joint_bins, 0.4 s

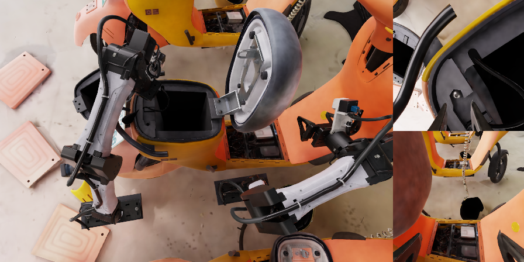R joints -74 68 77 -77 -53 -60, 191 -432 737, 84 0 -55, -2 -100 -3, 92. L joints -27 121 134 -93 1 12, 378 67 652, 15 -9 -98, -62 -79 -2, 26. Camera 51 2 1321, 24 -11 -96, -15 -98 8

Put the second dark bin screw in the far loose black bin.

128 128 128 128 128 128 255 131 137 131 127 129 128 74
